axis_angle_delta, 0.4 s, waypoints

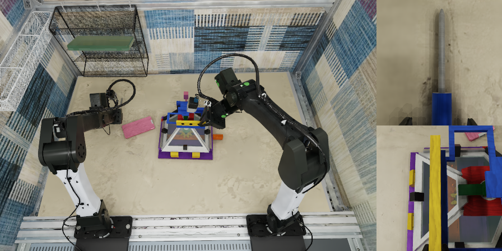R 329 -53 187, 1 61 -79, 100 -5 -2, 8. L 482 335 21, 62 -3 -79, -5 -100 0, 42. Camera -102 -11 898, 51 1 -86, -1 -100 -2

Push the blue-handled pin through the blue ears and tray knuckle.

right gripper: 0.0
left position: 0.1 -0.2 -0.5; rotation: 0.10 0.81 -0.57 0.8; gripper: 4.3
